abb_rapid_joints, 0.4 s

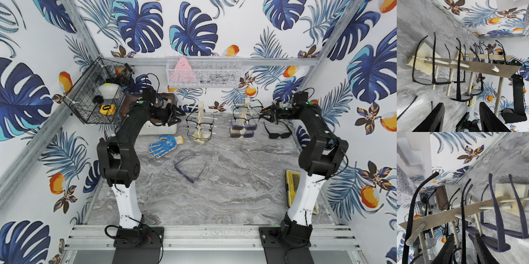R joints -14 131 123 -51 -60 35, 545 -286 210, 45 78 -43, -23 -37 -90, 27. L joints -3 119 111 -47 52 -35, 495 145 233, 31 -80 -51, 8 -51 86, 47. Camera -53 61 794, 62 0 -78, 0 -100 0
T_ROB_R: MoveAbsJ [-13.6,130.7,122.6,-51.2,-60.3,34.7], vmax, fine, tool0;
T_ROB_R: g_MoveTo 27.2;
T_ROB_L: MoveAbsJ [-2.8,119.1,111.2,-47.2,52.1,-35.2], vmax, fine, tool0;
T_ROB_L: g_MoveTo 46.9;

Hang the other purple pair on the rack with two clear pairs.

T_ROB_R: MoveAbsJ [-13.6,129.7,121.4,-49.8,-60.3,35.4], vmax, fine, tool0;
T_ROB_R: g_MoveTo 27.6;
T_ROB_L: g_MoveTo 46.8;
